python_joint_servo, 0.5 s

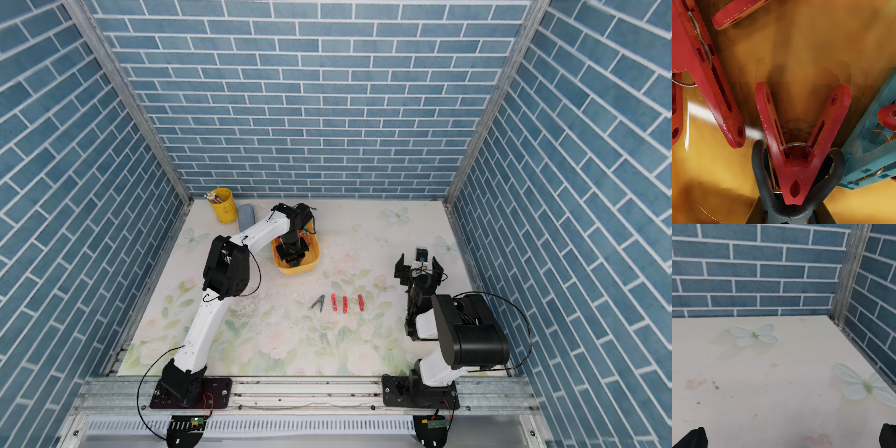R joints 1 89 10 71 13 -4, 359 -341 128, 97 -22 -13, -20 -97 11, 92. L joints -29 145 127 -76 3 -56, 410 72 16, -7 -1 -100, 45 -89 -2, 22. Camera -127 -67 879, 64 -1 -77, 0 -100 1
right.servo_j([0.018, 1.548, 0.175, 1.243, 0.226, -0.074])
right.gripper.move(0.092)
left.servo_j([-0.500, 2.536, 2.222, -1.320, 0.045, -0.971])
left.gripper.move(0.022)

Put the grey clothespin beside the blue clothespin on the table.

left.servo_j([-0.525, 2.335, 2.286, -1.462, 0.035, -0.877])
left.gripper.move(0.000)
